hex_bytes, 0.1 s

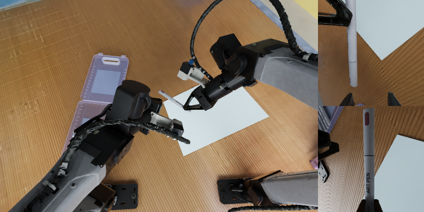R 98 458 175, -61 76 -20, 54 59 60, 11. L -1 453 173, 42 72 55, -32 69 -65, 40. Camera 560, 1 93 36, 100 -1 0

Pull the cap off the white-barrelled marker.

8008008007FF80C802F0880380881A800800800931
